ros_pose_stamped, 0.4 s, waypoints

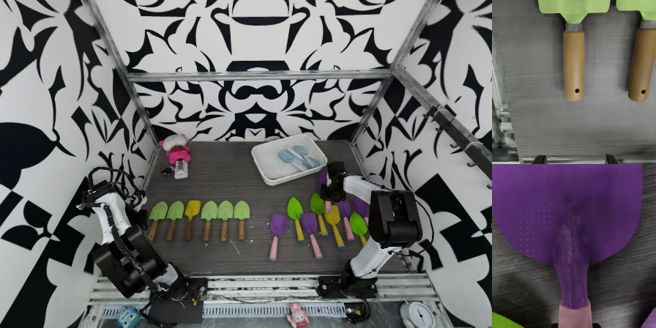R 360 -322 30, 26 -11 -96, -20 -98 6, 21. L 187 459 127, 4 0 -100, -1 -100 0, 38. Camera -120 64 884, 63 -1 -78, -1 -100 0
right_pose: {position: {x: 0.3602, y: -0.3222, z: 0.0299}, orientation: {x: 0.985, y: -0.098, z: 0.136, w: 0.043}}
right_gripper: {position: 0.0207}
left_pose: {position: {x: 0.1868, y: 0.4595, z: 0.1269}, orientation: {x: 1.000, y: -0.005, z: 0.018, w: 0.001}}
left_gripper: {position: 0.0380}

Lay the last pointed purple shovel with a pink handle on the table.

right_pose: {position: {x: 0.3587, y: -0.3270, z: 0.0236}, orientation: {x: 0.985, y: -0.101, z: 0.131, w: 0.050}}
right_gripper: {position: 0.0000}
left_pose: {position: {x: 0.1868, y: 0.4592, z: 0.1268}, orientation: {x: 1.000, y: -0.002, z: 0.017, w: 0.001}}
left_gripper: {position: 0.0383}
